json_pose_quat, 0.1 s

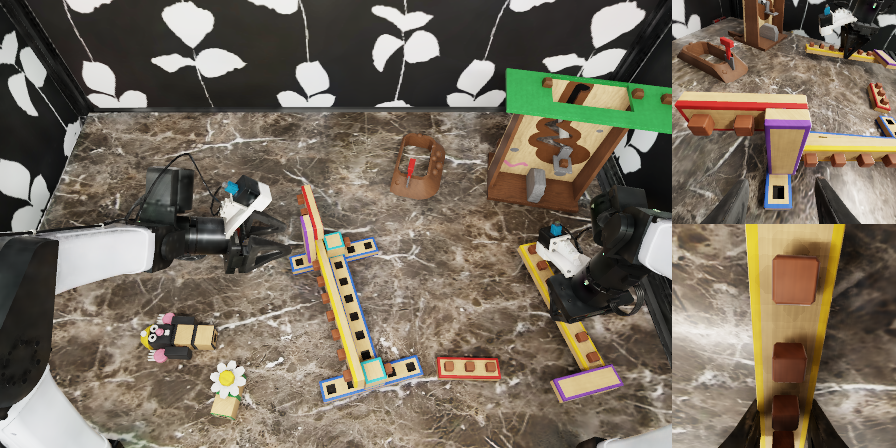R 256 -360 36, -1 0 -100, 24 -97 0, 31. L 356 102 97, 18 -91 -37, -96 -25 15, 48. Camera 1 5 712, 53 1 -85, 0 -100 -1
{"right": {"position": [0.256, -0.360, 0.036], "rotation": [0.001, 0.993, 0.119, -0.004], "gripper": 0.031}, "left": {"position": [0.356, 0.102, 0.097], "rotation": [0.392, 0.680, -0.472, 0.402], "gripper": 0.048}}

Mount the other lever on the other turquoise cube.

{"right": {"position": [0.258, -0.359, 0.038], "rotation": [0.001, 0.993, 0.119, 0.005], "gripper": 0.000}, "left": {"gripper": 0.049}}
